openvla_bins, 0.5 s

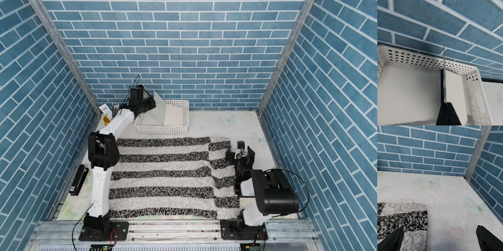R 268 122 899, 15 -63 76, 98 0 -19, 92. L -214 -139 1029, 31 -27 91, 88 -28 -38, 2. Camera 871, 0 -65 -76

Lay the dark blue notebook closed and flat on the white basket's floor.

128 128 128 128 128 128 255 126 137 138 121 125 131 0
